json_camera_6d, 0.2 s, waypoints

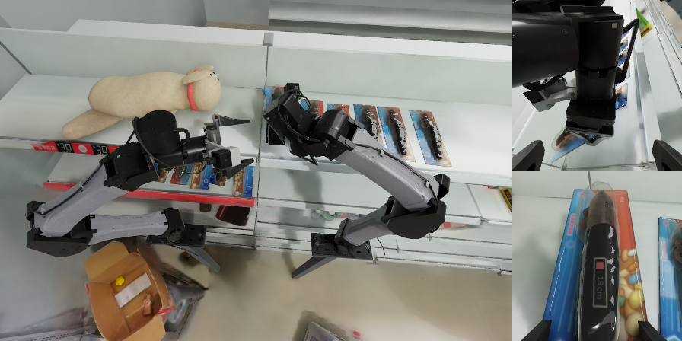R 72 -127 634, -14 -38 92, 99 -3 14, 61. L -22 -66 517, 95 -19 26, 9 93 35, 90. Camera 842, 1 -51 -86
{"right": {"position": [0.072, -0.127, 0.634], "rotation": [0.026, -0.925, -0.380, 0.990, -0.028, 0.135], "gripper": 0.061}, "left": {"position": [-0.022, -0.066, 0.517], "rotation": [0.311, 0.305, -0.900, 0.090, 0.933, 0.347], "gripper": 0.090}}

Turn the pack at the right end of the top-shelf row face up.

{"right": {"position": [0.088, -0.130, 0.644], "rotation": [0.070, -0.897, -0.436, 0.998, 0.062, 0.032], "gripper": 0.021}, "left": {"position": [-0.019, -0.038, 0.528], "rotation": [0.294, 0.028, -0.955, 0.135, 0.988, 0.070], "gripper": 0.090}}
